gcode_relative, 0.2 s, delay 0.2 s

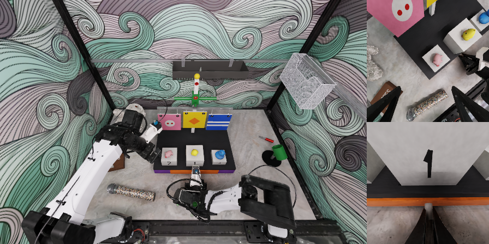R 233 2 23, 88 -1 -48, -1 -100 0, 14. L 285 199 213, 34 -29 -89, -64 -77 0, 96. Camera -55 59 792, 65 0 -76, 0 -100 0

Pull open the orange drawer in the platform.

T1 G91 G1 X0.0 Y0.0 Z0.0 A0.0 B-0.1 C-0.2 S8.7
T2 G91 G1 X0.0 Y0.0 Z0.0 A0.0 B0.0 C0.0 S96.6
